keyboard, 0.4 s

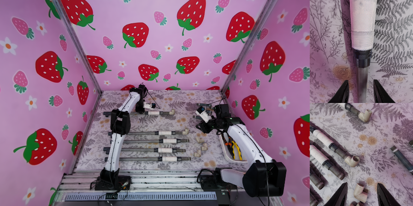R 275 739 431, -40 80 44, 78 4 63, 48. L -125 849 626, -1 99 10, -1 10 -99, 38. Camera 894, -1 77 64, 100 2 0

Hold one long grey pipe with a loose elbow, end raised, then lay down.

R> a14 r4 w3 i2 q2 j1 x1 L> x1
